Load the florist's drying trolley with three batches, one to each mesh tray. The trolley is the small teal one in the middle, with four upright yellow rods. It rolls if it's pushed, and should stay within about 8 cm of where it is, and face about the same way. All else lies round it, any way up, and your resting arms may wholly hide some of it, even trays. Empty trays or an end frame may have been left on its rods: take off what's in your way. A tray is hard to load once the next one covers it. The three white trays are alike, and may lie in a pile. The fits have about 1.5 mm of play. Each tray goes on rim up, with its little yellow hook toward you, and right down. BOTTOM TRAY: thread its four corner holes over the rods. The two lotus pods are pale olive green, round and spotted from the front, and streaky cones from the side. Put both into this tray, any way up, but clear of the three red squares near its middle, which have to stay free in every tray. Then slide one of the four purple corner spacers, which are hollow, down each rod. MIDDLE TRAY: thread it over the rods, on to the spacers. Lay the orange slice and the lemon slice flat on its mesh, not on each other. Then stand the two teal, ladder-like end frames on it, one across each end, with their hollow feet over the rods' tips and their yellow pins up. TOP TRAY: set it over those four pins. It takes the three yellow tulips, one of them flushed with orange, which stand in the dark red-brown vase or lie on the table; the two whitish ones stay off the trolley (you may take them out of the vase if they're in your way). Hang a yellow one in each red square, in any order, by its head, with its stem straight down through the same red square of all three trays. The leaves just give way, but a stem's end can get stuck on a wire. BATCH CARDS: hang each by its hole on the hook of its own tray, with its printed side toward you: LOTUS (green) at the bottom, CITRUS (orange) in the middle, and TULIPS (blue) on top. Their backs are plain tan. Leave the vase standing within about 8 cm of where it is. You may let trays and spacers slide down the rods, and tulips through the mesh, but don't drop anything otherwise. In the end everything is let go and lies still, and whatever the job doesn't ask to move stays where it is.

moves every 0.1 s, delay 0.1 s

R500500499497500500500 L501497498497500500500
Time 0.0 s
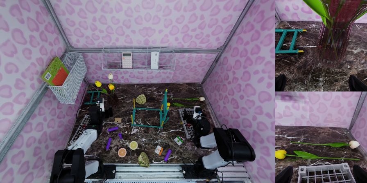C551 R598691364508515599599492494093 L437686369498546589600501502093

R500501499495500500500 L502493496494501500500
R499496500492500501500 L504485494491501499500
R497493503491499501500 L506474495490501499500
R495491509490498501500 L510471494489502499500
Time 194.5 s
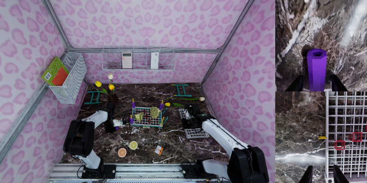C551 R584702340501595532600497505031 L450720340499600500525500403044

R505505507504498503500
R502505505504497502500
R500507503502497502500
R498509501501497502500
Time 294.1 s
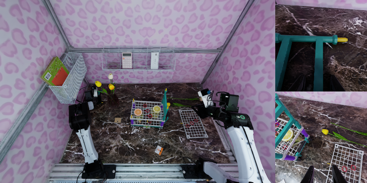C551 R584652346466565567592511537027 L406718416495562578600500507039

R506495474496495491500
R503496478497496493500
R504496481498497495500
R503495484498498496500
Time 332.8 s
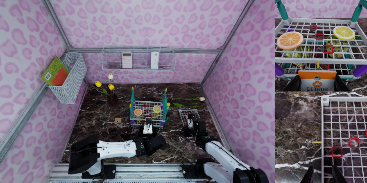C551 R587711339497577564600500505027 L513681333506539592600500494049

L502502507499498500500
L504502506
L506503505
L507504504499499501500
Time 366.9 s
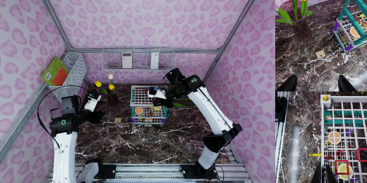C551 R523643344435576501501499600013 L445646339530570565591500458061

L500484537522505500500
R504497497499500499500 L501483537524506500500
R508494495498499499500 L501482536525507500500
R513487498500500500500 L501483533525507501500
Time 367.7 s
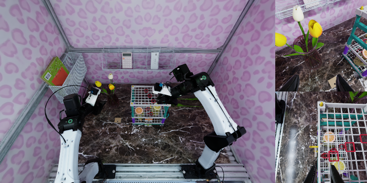C551 R528635346432573507504493600021 L444643356536544583588515454056

R517484507495518512500 L503480516525508505500
R516485509492520514500 L504484514522506505500
R515488512490521515500 L504487512519505504500
R515490513489522515500 L506492513514504503500
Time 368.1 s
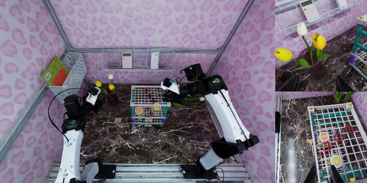C551 R535629347427566518521496598021 L444641361539529587585525453056

R516490513489522516500 L508497514510503502500
R517489511489521517500 L509500514506503502500
R518488510490521518500 L510503512504503501500
R518489508490520519500 L506502508503501501500
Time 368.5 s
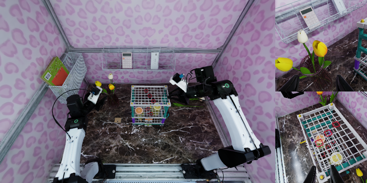C551 R542627349423557529542510590021 L446641365542523588583530453056

R518490507489520519500 L503500505
R519490507490519520500 L502500502
R519490507490519520500 L501501502
R518493510490518521500 L501502502
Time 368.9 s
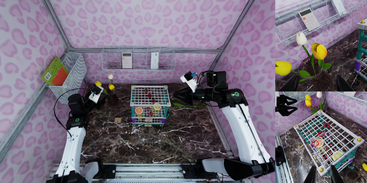C551 R549624348422547541556526578021 L447641366543522588582531452056

R516495513491517521500 L501502501
R512503520490515521500 L501502501
R508509526489513521500
R505515530488511522500
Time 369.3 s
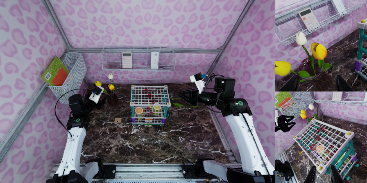C551 R555625350421536550562545565021 L447641366542521588582532453056

R503519531487510522500
R503521527487510522500
R502519524488509521500
R503519520488508521500
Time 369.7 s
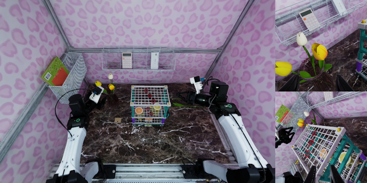C551 R556635356420529552556567549021 L447641367542521588582533453056

R503518517488508521500
R504518512489507519500
R503515509491506516500
R503510507494505513500
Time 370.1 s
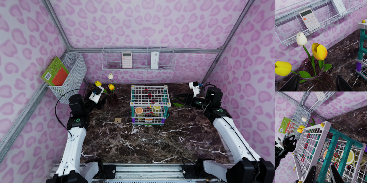C551 R556644359419523554545583533021 L447641367542521588582532453056

R502504506497504509500
R503504504498503506500
R503504504499503504500
R503508503499503503500
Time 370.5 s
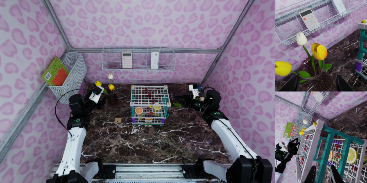C551 R556647359418519554538589527021 L447641367542521588582532453056

R503510503498503503500
R503510502498503502500
R503509503498503502500
R503508503499503502500
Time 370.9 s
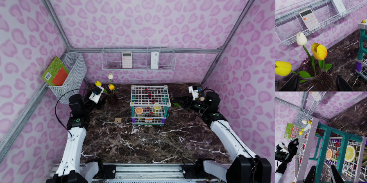C551 R556650359418519554536590524021 L447641367542521588582532453056

R503506503
R503504503
R503501504
R503501504
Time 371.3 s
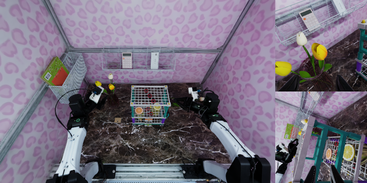C551 R556651359418518554535591522021 L447641367542521588582532453056

R503501504
R503502504
R502502503
R502502503
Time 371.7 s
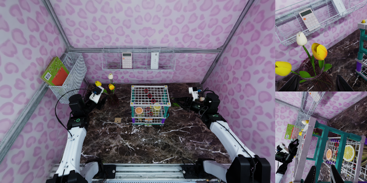C551 R557651359418518555535591523021 L447641367542521588582532453056

R502501503
R501501503
R501501502
R501502502
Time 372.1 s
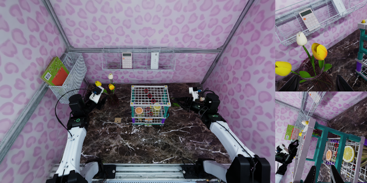C551 R557651359419517556535591523021 L447641367542521588582532453056

R500502501
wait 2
L502499504
L503499509
L505500515
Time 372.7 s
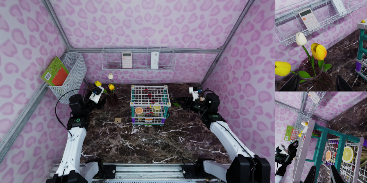C551 R557651359419517556535591523021 L448641367543521588582532452056

L505498521501498500500
L505493524503497500500
L505486525505497500500
L504483525507497501500
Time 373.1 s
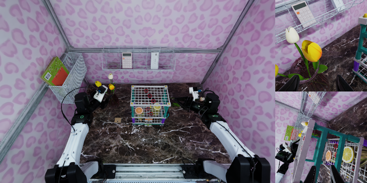C551 R557651359419517556535591523021 L452647371544526586582528450056

L504483525507497501500
L504485524506498501500
L504486523506498501500
L503486520506498501500
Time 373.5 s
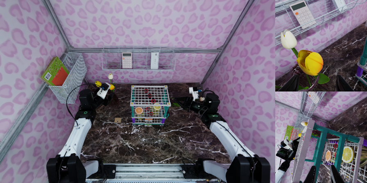C551 R557651360419518556535591522021 L454648377544526586582529450056

L503486517506498500500
L501485515506498500500
L500484514506498500500
L499483511506499500500
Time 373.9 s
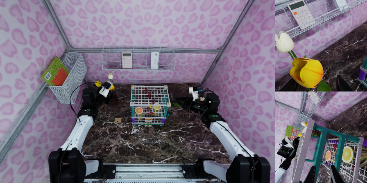C551 R557651360419518556535591522021 L456649381544526586582528450056

L499483509506499500500
L498483507505499501500
L498483507505499501500
L498484506505499501495
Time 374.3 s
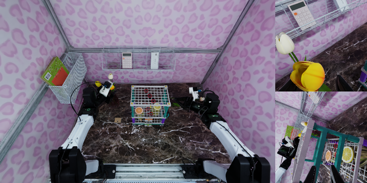C551 R557651360419518556535591522021 L457648382544525586582529450056

L498487506504499501495
L498490505504499501490
L499493504503499500490
L499495502502499500490
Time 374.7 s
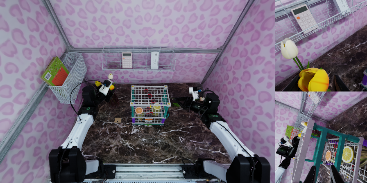C551 R557651360419518556535591522021 L456646383543523587582530451046

L500497501501500500490
L500498500501500500490
L500499500500500500490
L500500500500500500490
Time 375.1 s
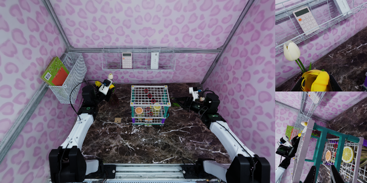C551 R557651360419518556535591522021 L456645383543522588582531452032

L500501500500500500490
L500501500500500500495
L500501500500500500495
L501500498499500500495
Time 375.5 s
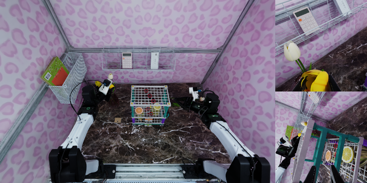C551 R557652360419518556535591522021 L456644383543522588582531452030

L501498497498500500505
L502494495496500500500
L502491493495499500500
L503482490495499500500
L504477486496499500500
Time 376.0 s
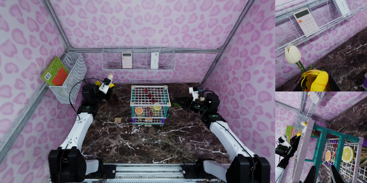C551 R557652360419518556535591522021 L457642383543523587582531452030

L505469484497499500500
L505465482
L505465482497499499500
L504468482496499499500
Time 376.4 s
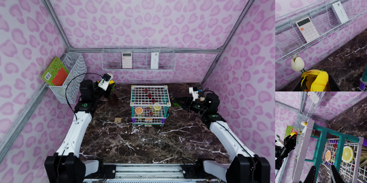C551 R557652360419518556535591522021 L459631381542523588582532452030

L504470482495499499500
L504471482495499499500
L504471482495499500500
L504473483494499500500
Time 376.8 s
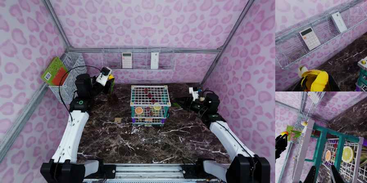C551 R557652360419518556535591522021 L461618377543522588582532452030

L504475484494499500500
L504479486493499500500
L504484488491499500500
L504484489491499500500
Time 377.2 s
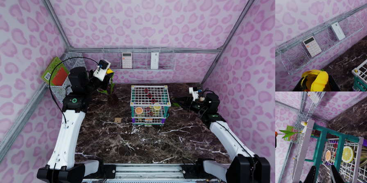C551 R557652360419518556535591522021 L463603373543520588582533453030

L504482489492499499500
L504481488493499499500
L503482490495499499500
L503484492497499500500
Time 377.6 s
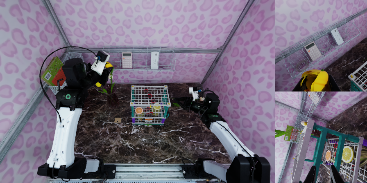C551 R557652360419518556535591522021 L465591370543519588582533453030

L501496496496499500500
L500506498495499500500
L499513500494499500500
L499513500494500500500
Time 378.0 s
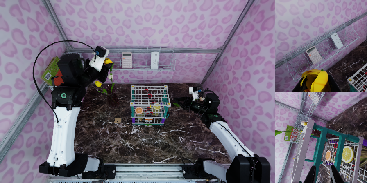C551 R557652360419518556535591522021 L466585368543518588582534453030

L500511500495500500500
L499510501495500500500
L499508501497499500500
L499505500
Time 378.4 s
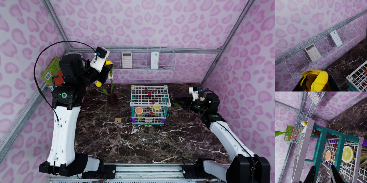C551 R557652360419518556535591522021 L465588369543521588582532452030

L499502499
hold
hold
hold
